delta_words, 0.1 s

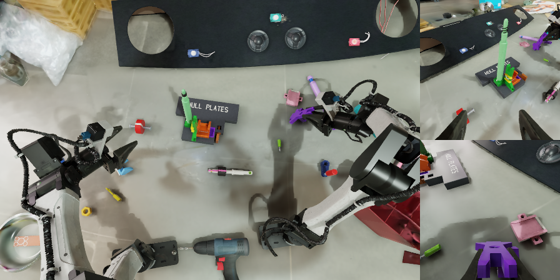R 336 747 339, -73 50 47, 55 2 83, 27. L -227 604 205, 64 34 69, 73 0 -68, 59. Camera 829, 0 95 31, 100 0 0

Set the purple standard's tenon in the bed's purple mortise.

R up 36 near 1 tipaway 0 close 27 L right 0 tipaway 0 open 1
